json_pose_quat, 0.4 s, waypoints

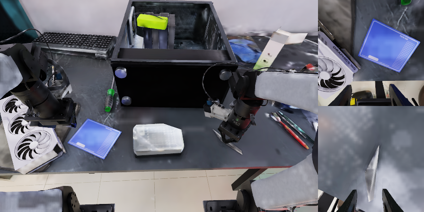R 226 -241 38, -1 0 -100, 70 -72 -1, 38. L 228 274 128, 12 0 -99, 0 -100 0, 57. Camera -67 10 564, 63 -3 -77, -3 -100 1
{"right": {"position": [0.226, -0.241, 0.038], "rotation": [0.000, -0.926, -0.377, 0.006], "gripper": 0.038}, "left": {"position": [0.228, 0.274, 0.128], "rotation": [0.002, 0.998, -0.002, 0.058], "gripper": 0.057}}

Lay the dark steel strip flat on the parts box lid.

{"right": {"position": [0.227, -0.243, 0.009], "rotation": [0.000, -0.926, -0.377, 0.005]}}
